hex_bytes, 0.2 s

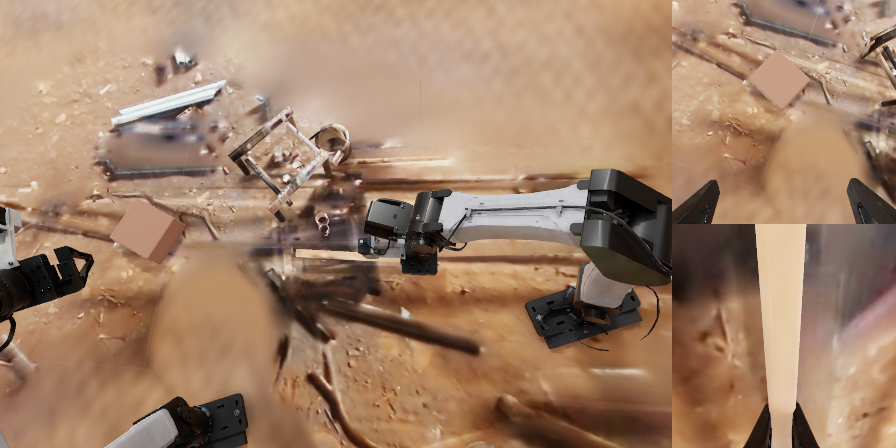R 52 819 203, -5 100 -1, 8 2 100, 15. L -517 546 137, -12 87 48, 97 0 26, 94. Camera 855, -13 94 33, 99 14 0

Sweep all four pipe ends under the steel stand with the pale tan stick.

6F799E7E48677BA639FEC800800800800800800005
